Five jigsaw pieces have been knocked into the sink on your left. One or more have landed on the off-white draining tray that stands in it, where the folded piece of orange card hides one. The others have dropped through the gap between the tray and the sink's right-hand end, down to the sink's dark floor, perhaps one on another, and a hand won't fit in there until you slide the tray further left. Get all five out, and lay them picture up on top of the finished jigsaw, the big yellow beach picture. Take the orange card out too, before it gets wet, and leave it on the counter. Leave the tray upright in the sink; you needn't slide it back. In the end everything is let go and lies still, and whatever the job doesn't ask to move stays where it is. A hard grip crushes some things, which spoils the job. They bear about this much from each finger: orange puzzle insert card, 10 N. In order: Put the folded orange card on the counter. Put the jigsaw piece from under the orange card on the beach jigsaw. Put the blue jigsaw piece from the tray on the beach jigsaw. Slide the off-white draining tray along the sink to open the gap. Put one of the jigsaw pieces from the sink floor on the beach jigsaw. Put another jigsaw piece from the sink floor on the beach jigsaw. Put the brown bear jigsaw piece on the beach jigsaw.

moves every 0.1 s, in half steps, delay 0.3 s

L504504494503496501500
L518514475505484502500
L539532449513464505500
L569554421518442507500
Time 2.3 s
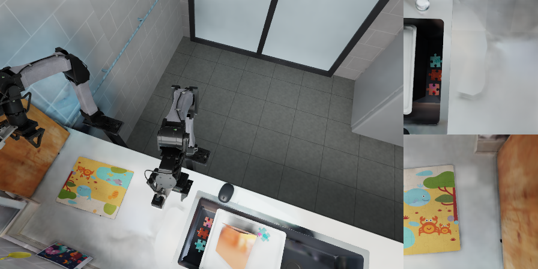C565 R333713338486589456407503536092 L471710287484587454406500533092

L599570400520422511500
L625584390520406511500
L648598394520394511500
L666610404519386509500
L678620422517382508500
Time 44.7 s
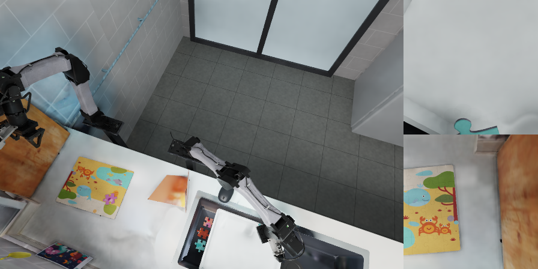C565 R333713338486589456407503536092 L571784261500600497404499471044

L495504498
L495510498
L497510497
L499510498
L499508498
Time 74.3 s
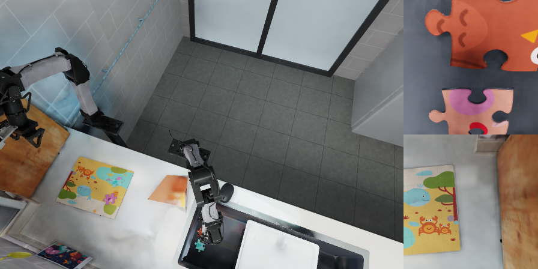C565 R333713338486589456407503536092 L511832279502600508406499534072

L493540525507500501500
L494536527510500502500
L494532527510500502500
L493530525508500503500
L492528523508500503495
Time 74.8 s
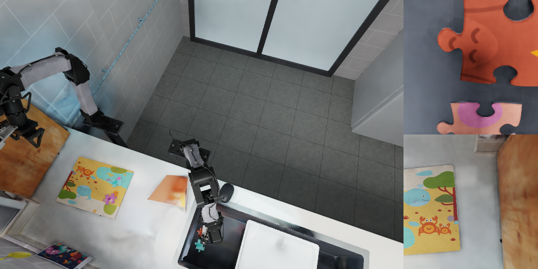C565 R333713338486589456407503536092 L511833278503600506406501534072

L492528523508500503495
L493524520507500501492
L495522519507500501492
L497522519506500499492
L499520518506500498492
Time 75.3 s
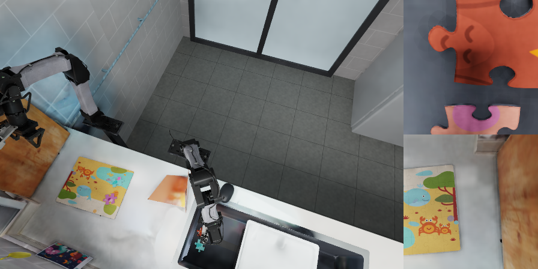C565 R333713338486589456407503536092 L510834279502600507406499534065

L501520517506500498492
L503520516506500498492
L504520516505500496492
L503520516506500498492
L503520518506500498492
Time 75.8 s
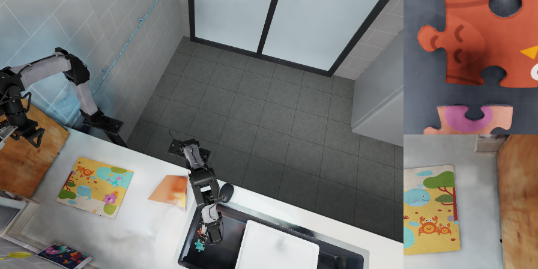C565 R333713338486589456407503536092 L510834279500600507406498534050

L502520519506500498492
L502520519506500498492
L502520519506500498492
L502520519506500498495
L501520517506500498495
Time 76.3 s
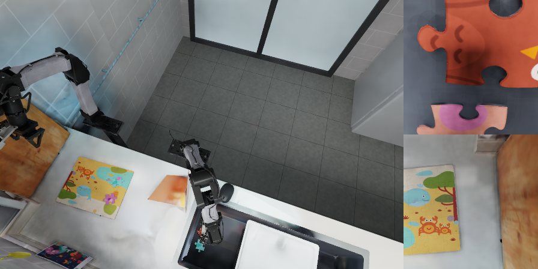C565 R333713338486589456407503536092 L510834279500600508406498534041

L502472514506500498506
L507424510506500498500
L508380508
L506336504
L502316506
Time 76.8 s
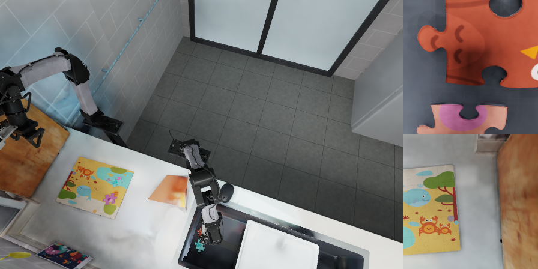C565 R333713338486589456407503536092 L510834279501600508406498534041

L497320519507500501500
L493328529510502504500
L492328527510502504500
L492324527510502504500
L492320527509500505500
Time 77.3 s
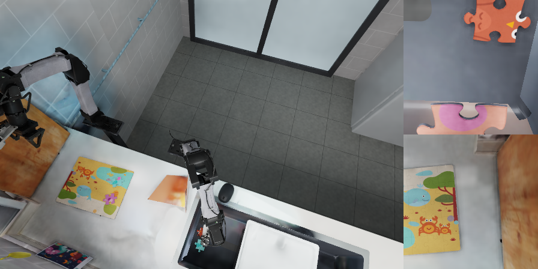C565 R333713338486589456407503536092 L512806276504600506406502534041

L490368533509500505500
L489416540510500504500
L488456542511500506500
L491470534509502505500
L494470522
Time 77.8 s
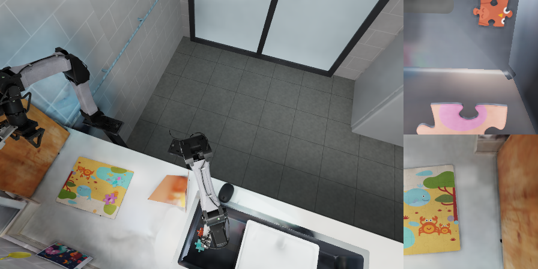C565 R333713338486589456407503536092 L512782275504600506406502534041

L496470517
L497470514
L499474507
L499484503
L499496498
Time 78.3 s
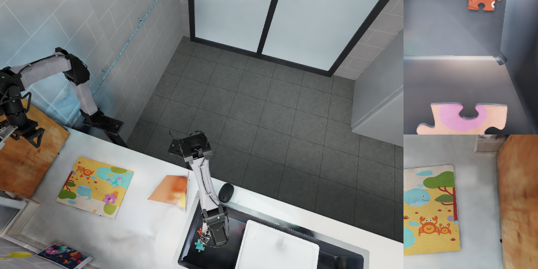C565 R333713338486589456407503536092 L511780279502599511406498535041

hold
L500502496
L500502496
L500502496
L500502496
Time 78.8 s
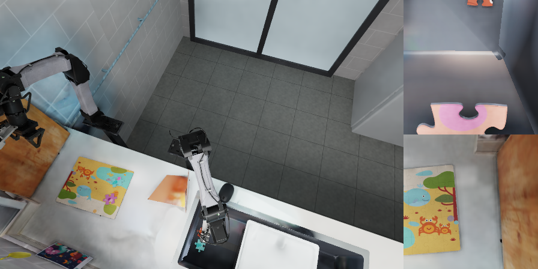C565 R333713338486589456407503536092 L511777280503599510406499535041

L498502496
L499504498
L499504498
L499504498
L494504496
L480502489500506500500
L459502476500514500500
L432502464500524500500
L400504453503536501500
L375508455505542502500
L354512462507548501500
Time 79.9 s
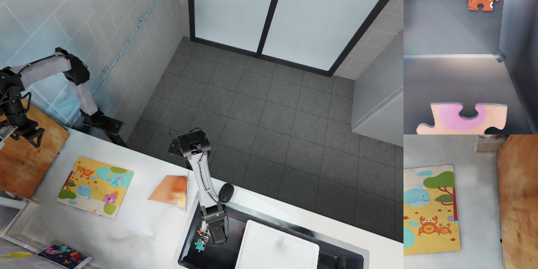C565 R333713338486589456407503536092 L508776276504600507408500540041

L334512473509552501500
L315512485509558501500
L303512501508562499500
L292512523510564498500
L287514545509566496500
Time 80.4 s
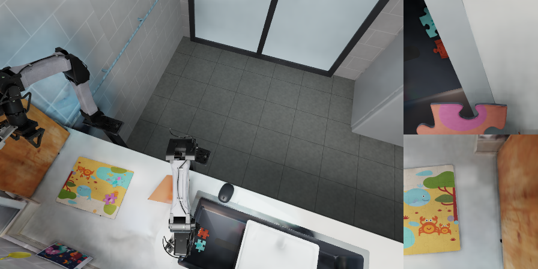C565 R333713338486589456407503536092 L477775266506600504428502569041

L287516566509566496500
L294518592508566494500
L305518613508566494500
L320518629508564492500
L338518640508560492500
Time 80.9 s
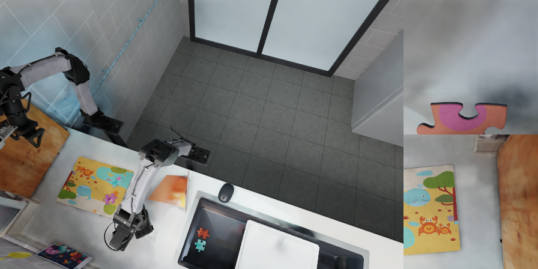C565 R333713338486589456407503536092 L430775273507600500468502595041

L360520646508556492500
L382522648507552491500
L406522642505548491500
L425522632505542491500
L448522613504534490500
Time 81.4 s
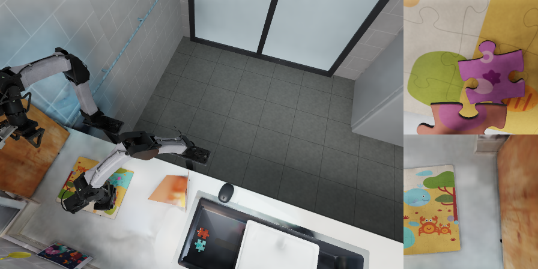C565 R333713338486589456407503536092 L394775300506600498512502599041

L466522588504526490500
L484522559502516490500
L499520533502508490500
L505520517503504492500
L507520510503502492500
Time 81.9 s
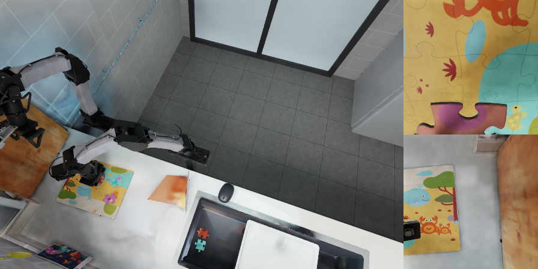C565 R333713338486589456407503536092 L380775322506600496535501594041

L507520510503502492500
L507520510503502492500
L507520510503502492500
L506518508501502493500
L505510507
L502504504
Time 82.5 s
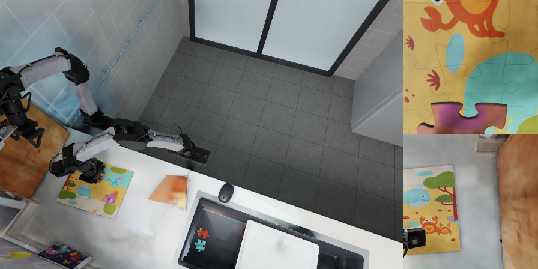C565 R333713338486589456407503536092 L381777323508600497536500593041

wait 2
L501512502
L501522502
L501534502
L502544499
L497540499
L495528498
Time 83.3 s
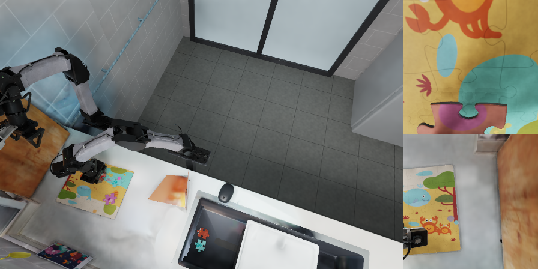C565 R333713338486589456407503536092 L381778324510599498536499593041

L492518497498500505518
L493514499500500504518
L495512498499500503511
L495510498
L495510498
